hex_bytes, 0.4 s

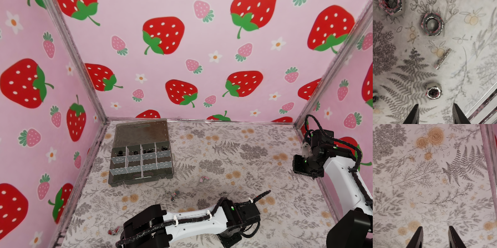R 460 729 398, 9 95 31, 96 0 -28, 31. L 143 835 184, 10 100 2, 47 -3 -88, 40. Camera 890, 0 75 67, 100 0 0

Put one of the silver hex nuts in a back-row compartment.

800800800800800800AB47AC7F094182474A97791E
